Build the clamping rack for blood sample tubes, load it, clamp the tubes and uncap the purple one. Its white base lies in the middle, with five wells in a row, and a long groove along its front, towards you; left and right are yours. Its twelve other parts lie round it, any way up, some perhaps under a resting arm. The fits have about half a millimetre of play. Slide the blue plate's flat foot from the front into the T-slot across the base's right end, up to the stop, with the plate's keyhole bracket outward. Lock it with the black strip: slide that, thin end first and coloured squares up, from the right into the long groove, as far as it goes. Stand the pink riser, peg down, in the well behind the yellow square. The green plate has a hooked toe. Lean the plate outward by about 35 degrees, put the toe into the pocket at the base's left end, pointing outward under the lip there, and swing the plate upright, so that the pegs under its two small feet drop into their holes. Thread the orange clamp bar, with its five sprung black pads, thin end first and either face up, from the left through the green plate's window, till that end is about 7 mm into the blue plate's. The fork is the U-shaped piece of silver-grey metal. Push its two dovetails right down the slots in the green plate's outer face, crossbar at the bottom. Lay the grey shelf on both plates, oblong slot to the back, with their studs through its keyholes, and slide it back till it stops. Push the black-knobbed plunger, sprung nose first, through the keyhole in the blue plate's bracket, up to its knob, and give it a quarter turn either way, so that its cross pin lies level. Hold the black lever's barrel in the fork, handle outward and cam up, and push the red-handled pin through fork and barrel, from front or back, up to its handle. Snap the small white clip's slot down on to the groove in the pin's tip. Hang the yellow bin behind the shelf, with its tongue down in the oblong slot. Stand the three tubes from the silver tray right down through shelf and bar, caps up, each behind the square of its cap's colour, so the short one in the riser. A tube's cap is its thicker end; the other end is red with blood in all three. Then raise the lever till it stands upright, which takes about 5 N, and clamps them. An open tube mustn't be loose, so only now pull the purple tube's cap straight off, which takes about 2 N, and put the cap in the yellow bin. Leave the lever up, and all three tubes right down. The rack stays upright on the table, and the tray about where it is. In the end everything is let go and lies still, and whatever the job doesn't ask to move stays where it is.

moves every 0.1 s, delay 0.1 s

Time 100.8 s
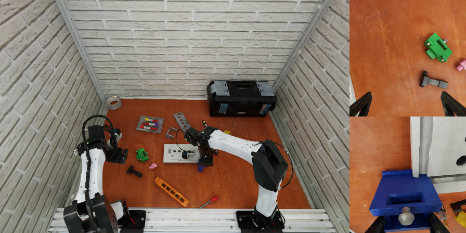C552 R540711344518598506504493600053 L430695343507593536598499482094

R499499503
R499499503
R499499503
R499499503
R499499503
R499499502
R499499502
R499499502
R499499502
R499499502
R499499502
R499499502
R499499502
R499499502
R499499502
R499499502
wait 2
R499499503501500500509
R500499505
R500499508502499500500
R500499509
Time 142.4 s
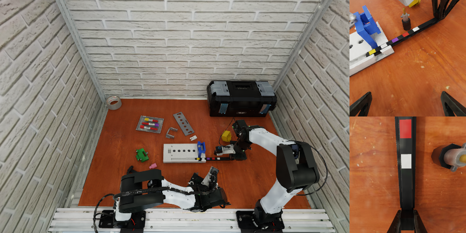C552 R577719352487599498498502600016 L540716323530562573587513453094

R492500499
R491500499
R489500499
R486500499
R484500499
R484500499
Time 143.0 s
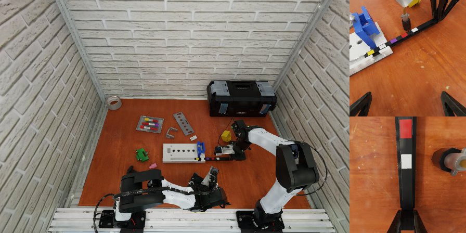C552 R576719351488599498498502600016 L540716323530562573587513453094

R484500500
R484499500
R484499500
R483499501
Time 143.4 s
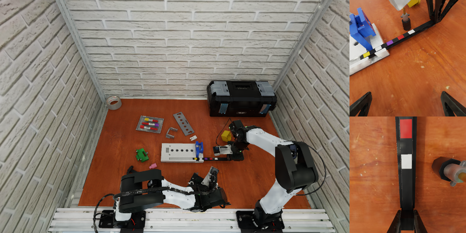C552 R573719351488599498499502600016 L540716323530562573587513453094

R483499501501498503500
R483499502501498503500
R482499502501498503500
R482499502501498503500
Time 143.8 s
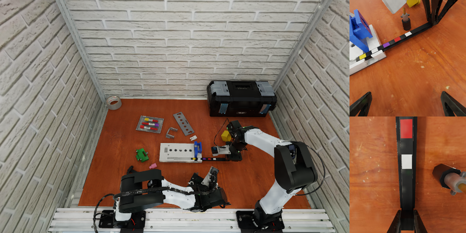C552 R571719351488599498500502600016 L540716323530562573587513453094

R482499503501498503500
R482499503501498503500
R481499503501497503500
R482499504501497503500
